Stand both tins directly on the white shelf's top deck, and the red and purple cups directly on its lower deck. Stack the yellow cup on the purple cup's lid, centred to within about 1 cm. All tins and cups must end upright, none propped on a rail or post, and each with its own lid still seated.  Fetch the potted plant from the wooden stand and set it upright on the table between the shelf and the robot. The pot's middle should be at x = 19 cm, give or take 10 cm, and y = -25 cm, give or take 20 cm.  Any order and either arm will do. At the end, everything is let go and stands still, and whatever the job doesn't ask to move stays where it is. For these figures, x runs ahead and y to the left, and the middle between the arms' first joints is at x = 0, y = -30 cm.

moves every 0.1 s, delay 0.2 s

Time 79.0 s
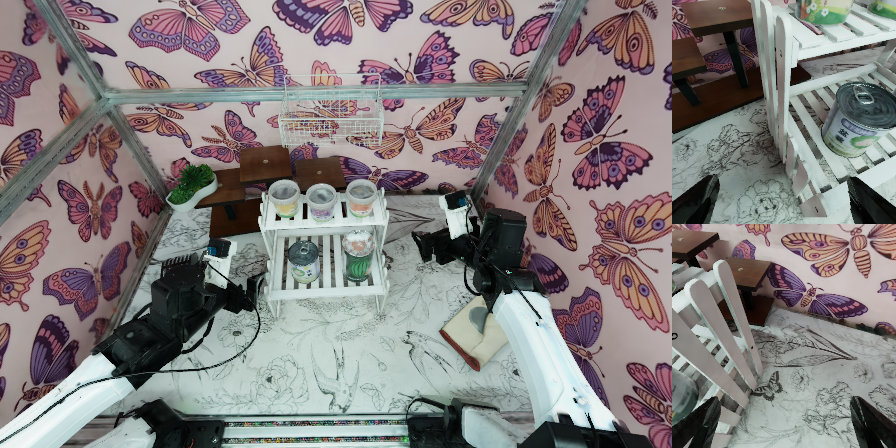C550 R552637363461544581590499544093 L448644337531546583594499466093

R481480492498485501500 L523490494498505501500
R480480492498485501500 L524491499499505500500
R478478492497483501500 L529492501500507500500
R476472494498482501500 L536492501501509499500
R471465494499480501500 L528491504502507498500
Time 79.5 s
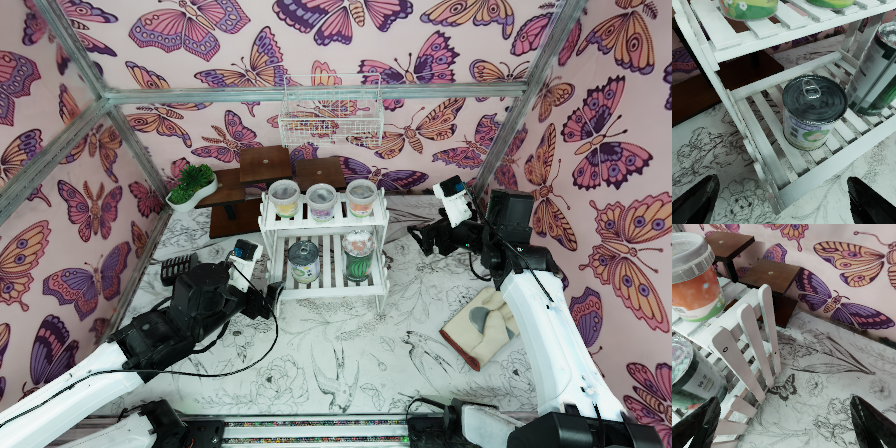C550 R547628362449547572581500558093 L461643334539551576589500454093

R468465492498478501500 L517489507503503497500
R472472492497481501500 L509488508503501497500
R471474491496480501500 L507488508503501498500
R471477490495480500500 L506489508503500498500
R472478492496482501500 L506489507503501498500
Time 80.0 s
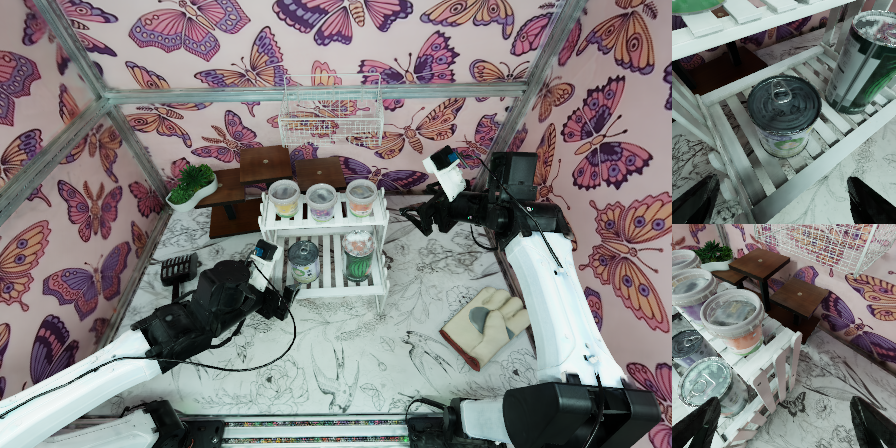C550 R539614364435546561568499574093 L469645334544553573586499449093

R473484492496484501500 L506489506503501498500
R475491491495487501500 L505489505503501498500
R476492494495489501500 L504489506503500498500
R479493495496491501500 L504489505503500498500
R483494495497492501500 L503489505503500498500
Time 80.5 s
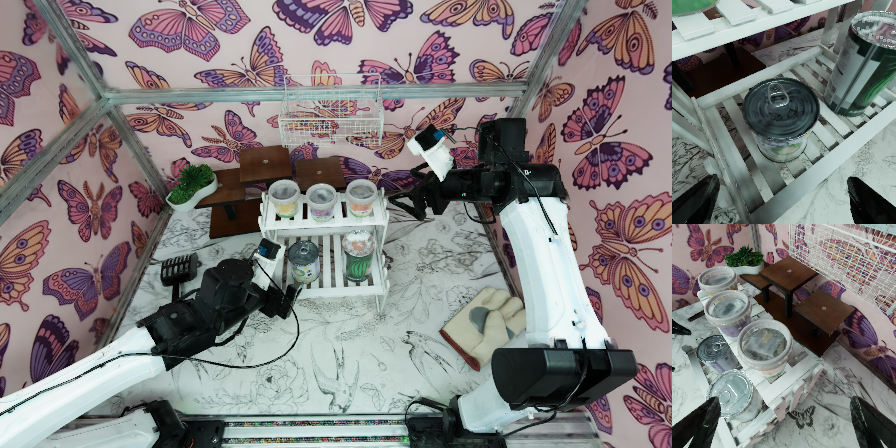C550 R530606365427548548554498584093 L470646335544553572586499448093

R486498496497494501500 L503489505503500499500
R488501497497496501500 L503490505503500499500
R488503498498497501500 L503490504
R489504499498498501500 L503491504
R490504502 L502493503
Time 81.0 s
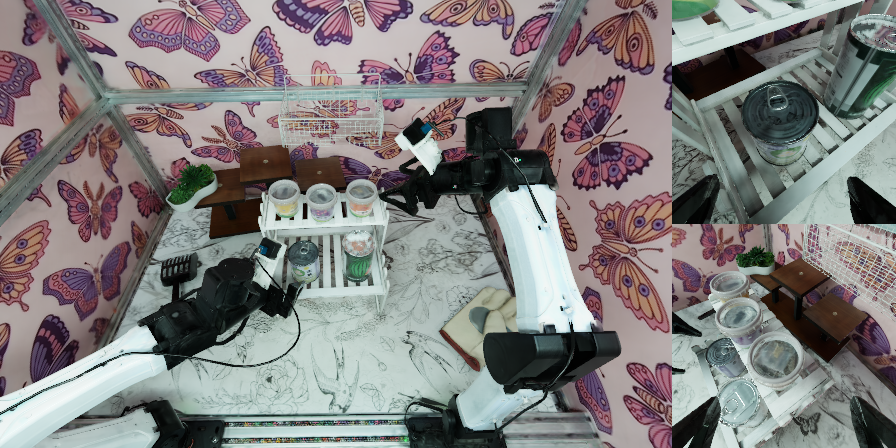C550 R525604365424549543549499587093 L470645336545552573585500448093

R492505502 L501497502
R495505502
R497505502
R498504501
R498504501
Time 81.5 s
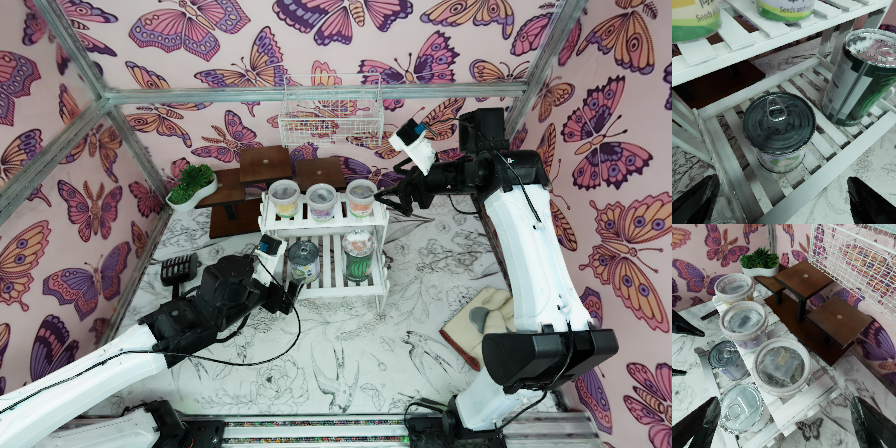C550 R523604365423549542548499588093 L471643337545550574585500448093

R498504501
R498504501
R498504501
R499503501
hold
hold
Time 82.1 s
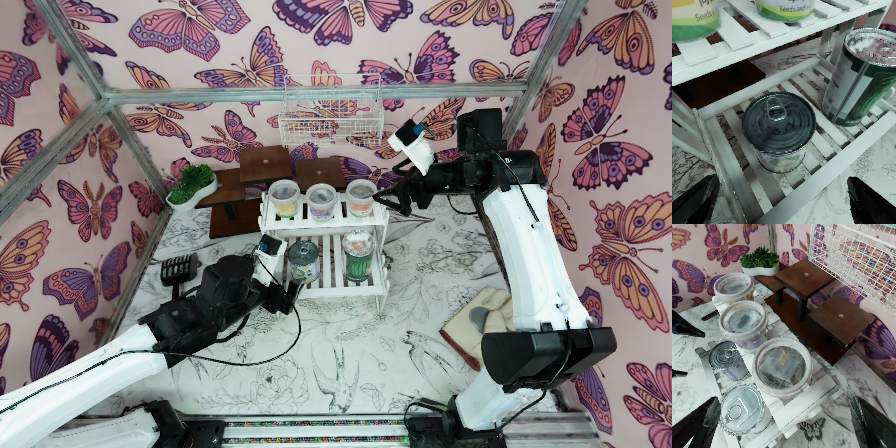C550 R522605366423549541548501588093 L471643337545550574585500448093

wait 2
L504503511
L509506523500501500500
R494503499502500500500 L516512532
R488507499503501500500 L521514533
R488506499504501500500 L519507523502503497500
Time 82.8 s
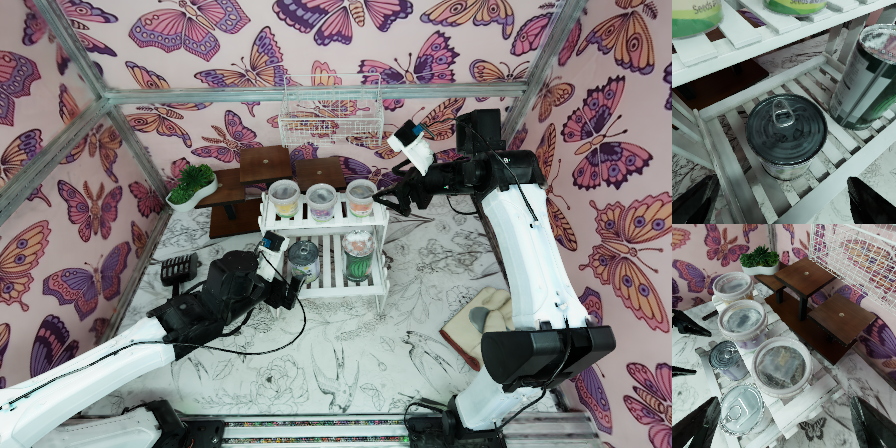C550 R522606366423549541548501588093 L472646341543552574586501449093

R484502504505501500500 L516501517503502497500
R482500511506502501500 L513495513503502496500
R480504514505501501500 L512495513503501497500
R481505513503501501500 L510499511502501498500
R484503514503501501500 L508501509
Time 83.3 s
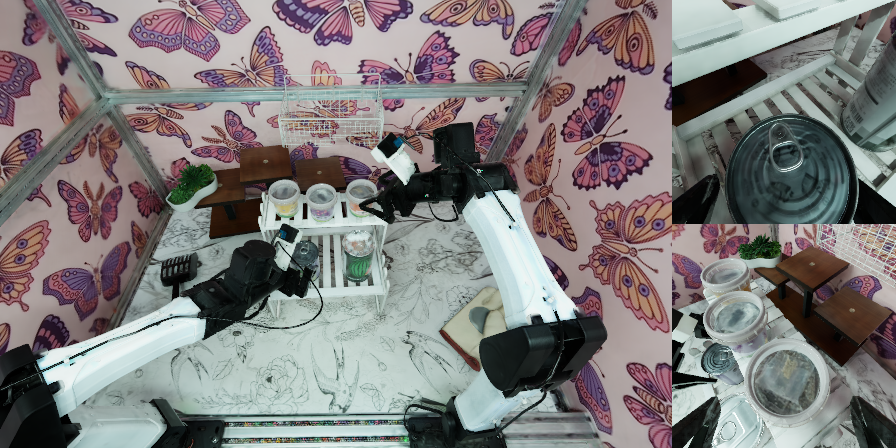C550 R515615368423551539547503588093 L477652350544552573586500449093

R488504513502502501500 L506499506
R491504510 L504497504
R495502507 L503496502
R498499505 L503497501
R499499504 L503498501500501499495
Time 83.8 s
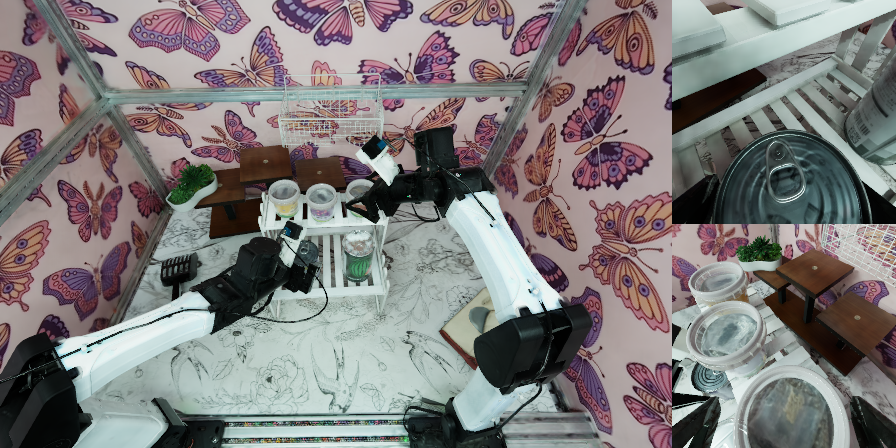C550 R509617371423550540547502588093 L478653353544552574586500449093

R500500503 L503498501500501499495
R499501503501500500495 L503499501500501499490
R499501502501500500495 L502500501500501499490
R499501502500500500490 L501501501500500500490
R499501501500500500490 L501501501500500500490
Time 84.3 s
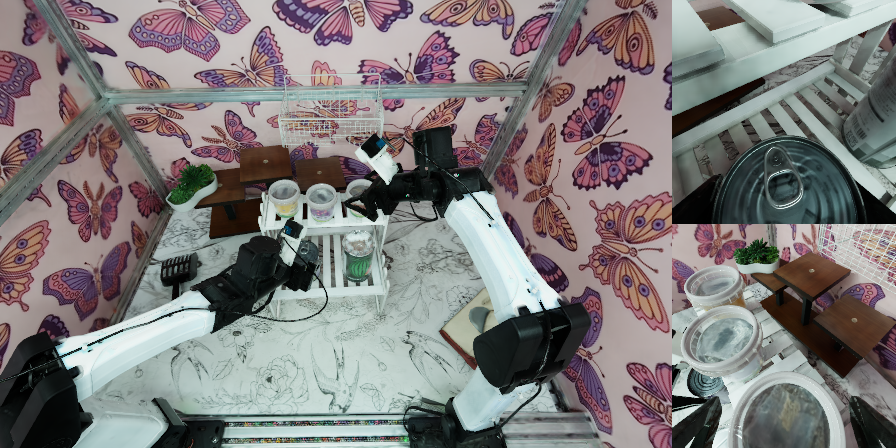C550 R508617372423549541548501588090 L479652353545551573585499448082

R499500501500500500490 L498495499500500501490
R499499500501500500490 L497490497500500501490
R500493499500500500490 L494480490500498501495
R500487498500500500490 L491470483501496499495
R504474487501501500490 L483456471502495498495
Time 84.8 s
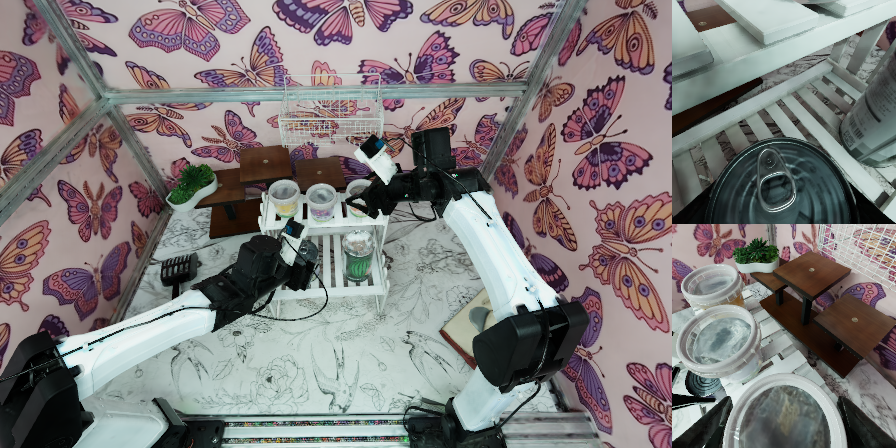C550 R508617372423549541548501588073 L480652353546552572585499447074

R507461475503502501495 L477444463503495497505
R505463463504504501495 L473443467503496497500
R503464454505505502495 L469450474501497498500
R501469451506505502505 L469464479
R494479455505506502500 L469471480498499502500
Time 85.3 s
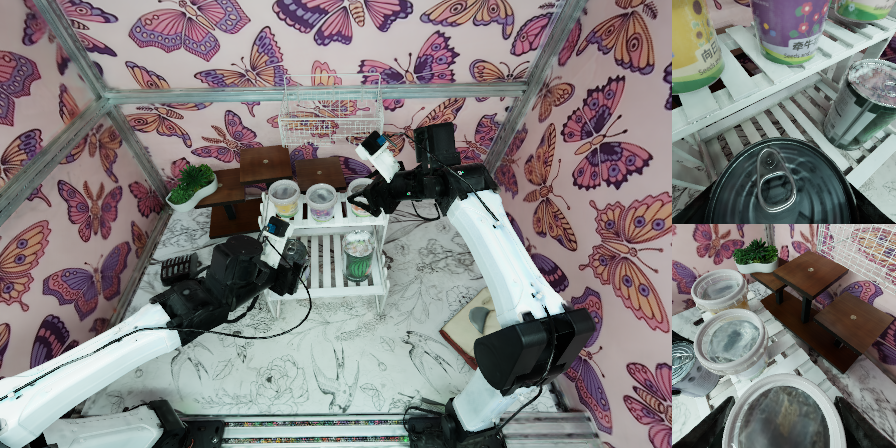C550 R509613368425551542550502586070 L474636343545549574586499448074

R488489462504508502500 L468472480
R484495466503509502500 L469468481
R480498473504510502500 L470465482
R478498480505511503500 L470465482
R478497485506512504500 L472469483499501501500
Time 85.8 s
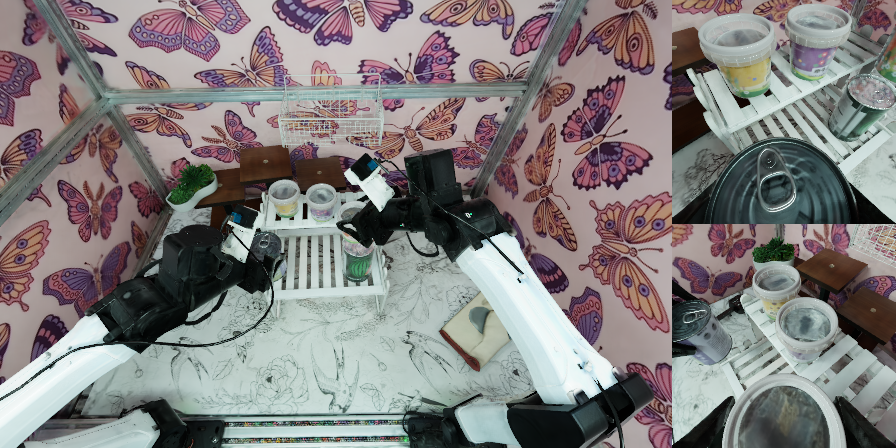C550 R503613349427552545554502584070 L463623338543550575587499451074

R478502494506512504500 L479478485
R478504500506513504500 L487486487
R477506504506512504500 L491493489
R484498506506510505500 L494494491
R483501510506510505500 L494491493
